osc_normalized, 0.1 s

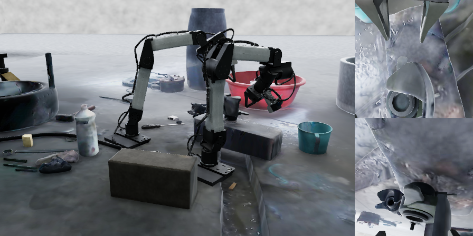R 285 -238 210, 22 51 -83, -98 12 -18, 52. L 266 -122 286, 6 -63 -78, -99 8 -15, 93. Camera -885 -864 558, 71 64 -31, 67 -74 0

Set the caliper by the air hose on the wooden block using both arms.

[-0.003, 0.000, -0.002, 0.001, -0.006, 0.000, -0.11, -0.001, 0.004, 0.000, -0.003, -0.002, 0.003, -1.00]
